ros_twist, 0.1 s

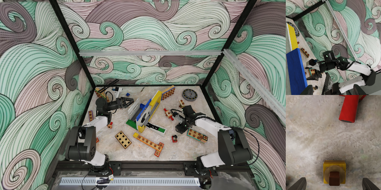R 270 -227 30, 19 16 -97, 64 -76 0, 75. L 336 132 285, 25 -96 8, -47 -5 88, 53. Camera -116 52 876, 65 1 -76, 0 -100 -1

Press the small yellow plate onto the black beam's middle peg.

right_twist: {linear: {x: 0.005, y: 0.006, z: -0.027}, angular: {x: 0.00, y: 0.00, z: 0.00}}
right_gripper: {position: 0.075}
left_twist: {linear: {x: 0.000, y: 0.000, z: 0.000}, angular: {x: 0.00, y: 0.00, z: 0.00}}
left_gripper: {position: 0.053}
